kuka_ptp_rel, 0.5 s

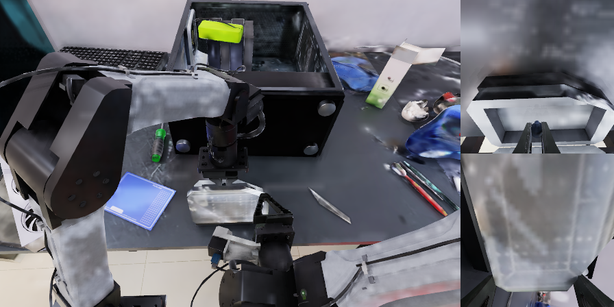R joints 87 72 13 -6 75 -25, 170 -69 85, 97 7 -24, 24 0 97, 79. L joints -39 109 81 -66 4 -37, 252 8 65, -10 -2 -99, -3 -100 2, 11. Camera -67 10 564, 63 -3 -77, -3 -100 1

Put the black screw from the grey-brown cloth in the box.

R: GRIP(69.9)
L: PTP_REL {A1 -0.04, A2 0.17, A3 -1.21, A4 1.41, A5 0.03, A6 -0.26}
L: GRIP(6.8)
